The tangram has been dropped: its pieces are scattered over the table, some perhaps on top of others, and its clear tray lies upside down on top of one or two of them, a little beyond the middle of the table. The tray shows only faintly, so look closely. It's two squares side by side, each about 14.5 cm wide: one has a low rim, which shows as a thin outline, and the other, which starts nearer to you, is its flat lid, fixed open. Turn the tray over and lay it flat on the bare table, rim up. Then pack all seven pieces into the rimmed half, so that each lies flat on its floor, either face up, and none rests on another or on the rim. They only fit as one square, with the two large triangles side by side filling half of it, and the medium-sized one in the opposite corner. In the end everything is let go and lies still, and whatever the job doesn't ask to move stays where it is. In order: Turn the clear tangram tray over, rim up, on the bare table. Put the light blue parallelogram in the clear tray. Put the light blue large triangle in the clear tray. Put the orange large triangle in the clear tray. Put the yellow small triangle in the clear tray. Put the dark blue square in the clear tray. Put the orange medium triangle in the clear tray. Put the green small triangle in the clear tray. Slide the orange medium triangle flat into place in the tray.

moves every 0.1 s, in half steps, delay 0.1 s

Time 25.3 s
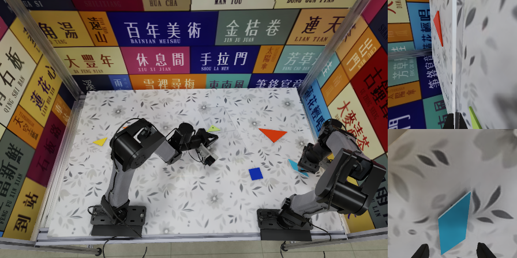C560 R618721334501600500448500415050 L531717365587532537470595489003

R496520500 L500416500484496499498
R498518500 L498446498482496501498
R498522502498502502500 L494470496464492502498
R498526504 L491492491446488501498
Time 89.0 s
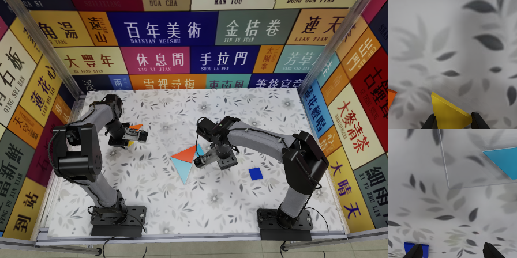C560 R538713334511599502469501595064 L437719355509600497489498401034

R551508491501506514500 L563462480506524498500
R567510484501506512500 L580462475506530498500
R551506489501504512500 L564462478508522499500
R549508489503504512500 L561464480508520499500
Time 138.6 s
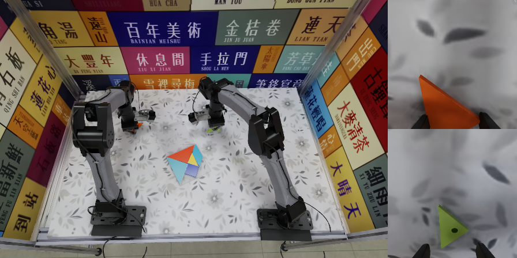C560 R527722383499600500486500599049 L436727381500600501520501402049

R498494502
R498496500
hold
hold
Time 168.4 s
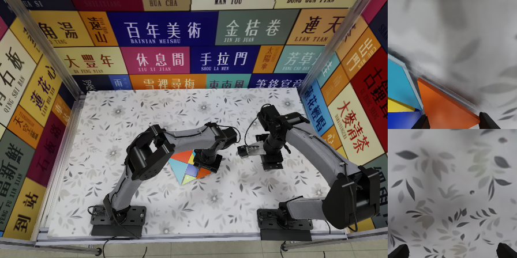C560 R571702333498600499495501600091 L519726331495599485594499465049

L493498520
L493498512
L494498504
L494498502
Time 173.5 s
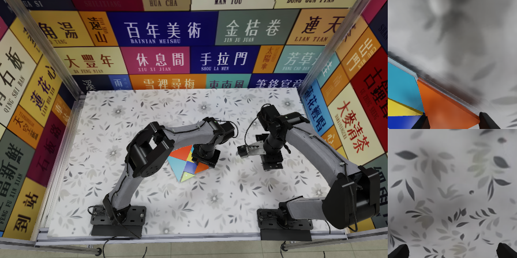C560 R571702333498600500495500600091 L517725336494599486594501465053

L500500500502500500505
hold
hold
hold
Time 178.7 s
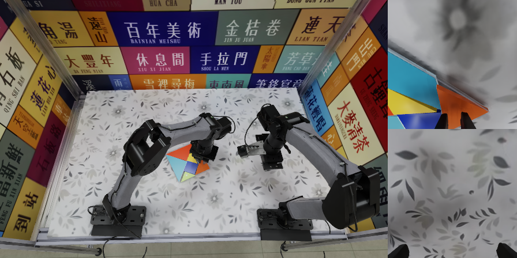C560 R571702333498600500495500600092 L514723340496599486594498465014

L490490533503510478500
L500494528505510480500
L500496526505510480500
L504492526505508480500
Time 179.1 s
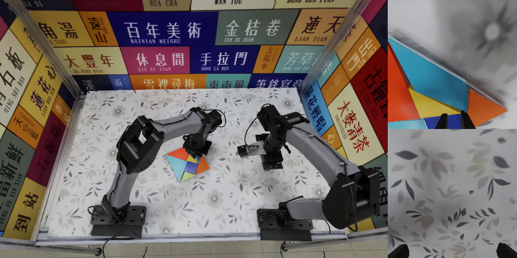C560 R571702333498600500495500600092 L509723345501599484593493463014

L509496521507506482500
L513498513507504486500
L515502509507504488500
L516502507507504488500
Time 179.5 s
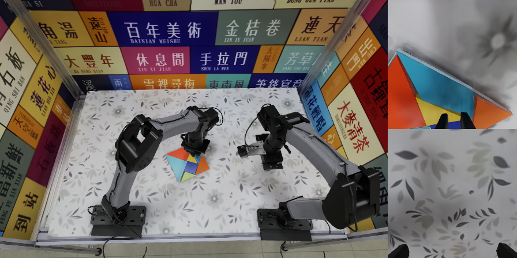C560 R571702333498600500495500600092 L509723346503599485592491462014

L514504507505504488500
L512506505505504490500
L514502505505502490500
L512502505505502490500
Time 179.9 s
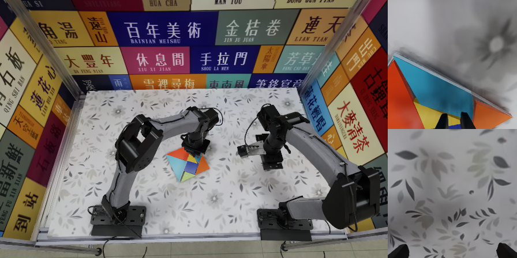C560 R571702333498600500495500600092 L509724346504599485592490462014

L512502505505502490500
L510500505505502492500
L512498505505502492500
L512498505505502492500
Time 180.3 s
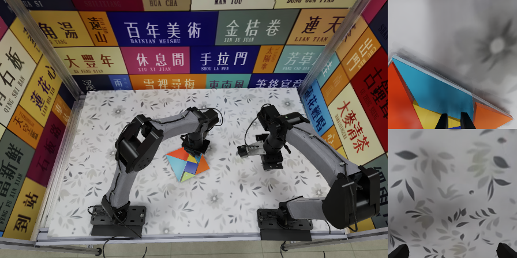C560 R571702333498600500495500600092 L509725346505599485592490462014

L510498505505502492500
L508496505502502494500
L506494504502502494500
L504494502
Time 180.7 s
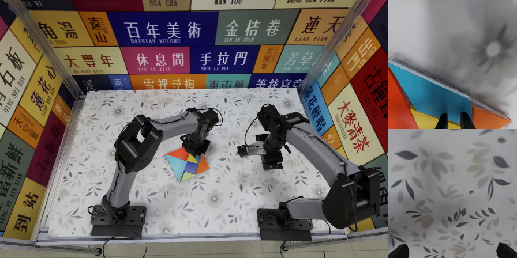C560 R571702333498600500495500600092 L510725347507599486591488461014

L502494502
L500496500
hold
hold
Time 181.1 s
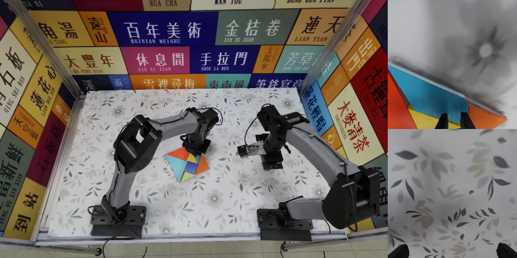C560 R571702333498600500495500600092 L511724347509599487591487460014

hold
L496502500498500498500
L496502500496498496500
L496504502
L496504504
L498504504
L498506504
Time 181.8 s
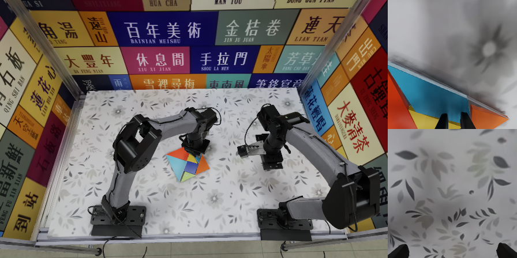C560 R571702333498600500495500600092 L510725347510598485591485461014

L500504504
L500506504
L500506504
L500506504
L500506504
L500506504
L500506504
L498506502
L498504502
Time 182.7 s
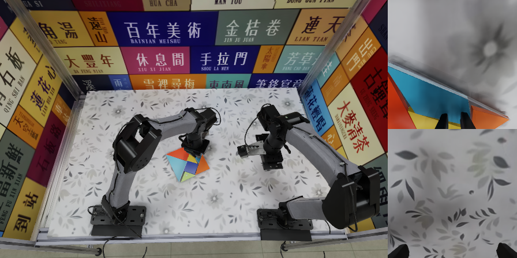C560 R571702333498600500495500600092 L510725347511598485591484461014

L498504502
L498504502
L498504502
L498504502
L498504502
L498504502
L498504502
L498504502
L498504502502500502505
L498504502502500502505
L498504500
L496504502
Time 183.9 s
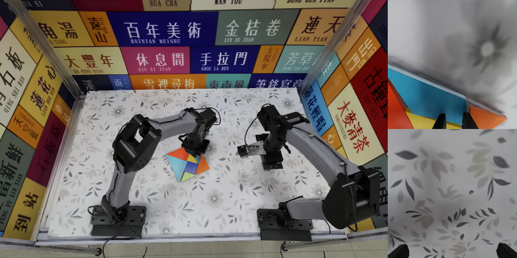C560 R571702333498600500495500600092 L511725346512598484591483461018

L496504502
L496504502
L496504502502500502505
L496504502502500502505
L496504502
L496504500
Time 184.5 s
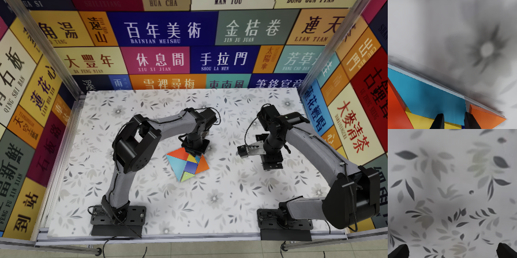C560 R571702333498600500495500600092 L511725347512598485591483461022

L496504500
L496504500
L496504500500500502505
L496504500500500502505
L496504500
L498506498
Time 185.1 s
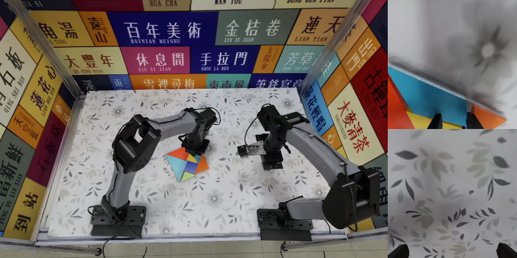C560 R571702333498600500495500600092 L510725347511598486591484461026

L498506498
L498504498
L498504498
L498504498
L498504498
L498504498
L498504498
L498504498
L498504498
L498504498
L498504498
L498504498
L498504498
L498504498
L498504498
L496504496
L494504496498500502500
L494504494
L492504493496500504500
L492504493
L492504493
L492504493
L494504494
L494504494
L494504494
L492504493
L494504494
L494504494
L492504493
L492504493
L494504494
L492504493
L494504494
L494504494
L494504494
L494504494
L493502492496500504500
L491502491496500506500
L489502489494500506500
L487502487493500508500
L485502485493500508500
L485502485492500507500
L485502485492500507500
L485502485492500507500
L485502485492500507500
L485502485492500507500
L485502485492500507500
L485502485492500507500
L485502485492500507500
L485502485492500507500
L485502485492500507500
L485502485492500507500
L485502485492500507500
L485502485492500507500
L485502485492500507500
L485502485492500507500
L485502485492500507500
L485502485492500507500
L485502485492500507500
L485500485492500507500
L485500485492500507500
L485498485492500507500
L485498485492500507500
L485496485492500507500
L485496485492500507500
L485496485492500507500
L485494485492500507500
L485492485492500507500
L485492485492500507500
L485492485492500507500
L485492485492500507500
L485492485492500507500
L485492485492500507500
L485492485492500507500
L485492485492500507500
L485492485492500507500
L485492485492500507500
L485492485492500507500
L485492485492500507500
L485492485492500507500
L485492485492500507500
L485492485492500507500
L485492485492500507500
L485492485492500507500
L485496485492500507500
L485500485492500507500
L485498485492500507494
L485498485492500507494
L485498485492500507500
L489498483492502505500
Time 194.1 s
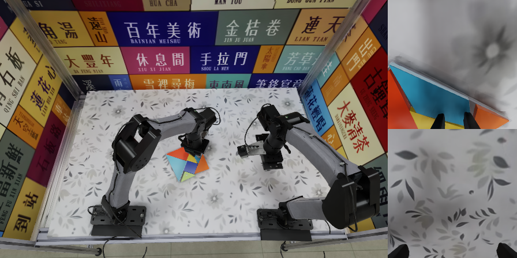C560 R571702333498600500495500600092 L510725347511598486591485461021

L489498483492502505500
L489498483492500505500
L487498481492500505500
L485496481490500507500
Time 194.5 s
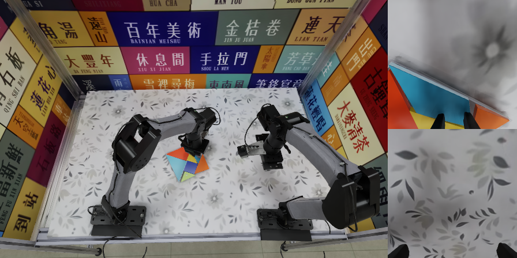C560 R571702333498600500495500600092 L509725347510598486591485461021

L487496481492500505500
L489496483492500505500
L495494490494500504500
L499494492
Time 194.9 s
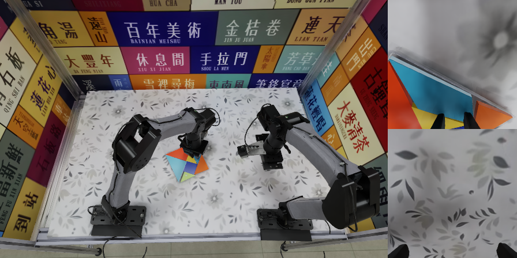C560 R571702333498600500495500600092 L508725345507598483591487461021

L500492496
L502492496
L502490496
L504488498
